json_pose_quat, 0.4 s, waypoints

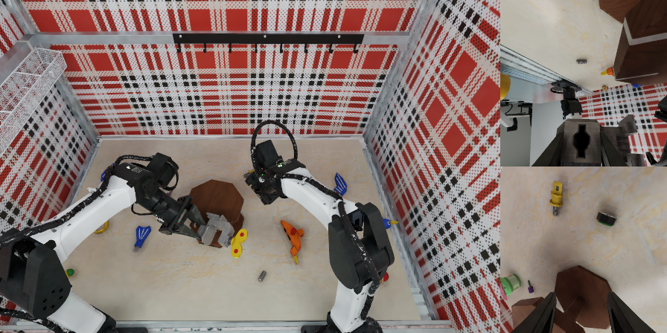R 400 -96 129, 44 23 -87, -61 -63 -48, 50. L 227 62 185, -22 -69 -68, 91 -39 10, 31. Camera -124 -61 876, 64 -1 -77, -1 -100 1
{"right": {"position": [0.400, -0.096, 0.129], "rotation": [0.200, -0.889, 0.378, -0.161], "gripper": 0.050}, "left": {"position": [0.227, 0.062, 0.185], "rotation": [0.256, 0.777, 0.488, -0.305], "gripper": 0.031}}

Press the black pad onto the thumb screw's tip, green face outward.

{"right": {"position": [0.438, -0.122, 0.077], "rotation": [-0.012, -0.861, 0.495, -0.120]}, "left": {"rotation": [0.255, 0.776, 0.485, -0.311], "gripper": 0.000}}
